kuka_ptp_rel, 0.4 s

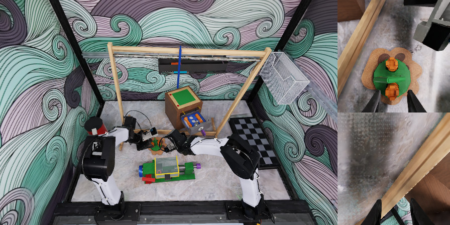R joints 48 117 72 -14 35 -78, 376 -18 49, 71 -7 -70, 64 47 61, 37. L joints -5 102 57 -27 37 64, 339 171 56, 18 -62 -76, -96 -27 -1, 37. Camera -128 68 888, 65 0 -76, -1 -100 0

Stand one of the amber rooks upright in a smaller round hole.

R: GRIP(36.9)
L: PTP_REL {A1 -0.48, A2 0.54, A3 -0.40, A4 1.24, A5 -0.15, A6 -0.55}
L: GRIP(36.9)
